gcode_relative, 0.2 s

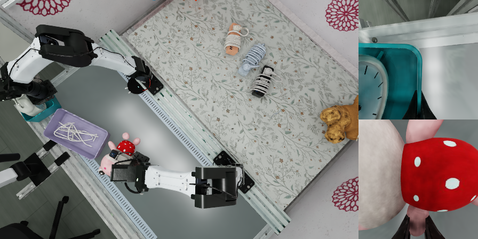R -297 31 28, -14 39 -91, 95 31 -1, 19. L -386 504 45, -6 18 -98, 99 -12 -9, 3. Camera -120 -74 864, 11 13 -99, 74 -67 0

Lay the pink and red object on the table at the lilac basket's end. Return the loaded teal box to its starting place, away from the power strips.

T1 G91 G1 X0.2 Y0.6 Z-2.7 A0.0 B0.0 C0.0 S0.0
T2 G91 G1 X1.1 Y-0.2 Z-2.1 A-0.2 B0.0 C0.0 S0.0
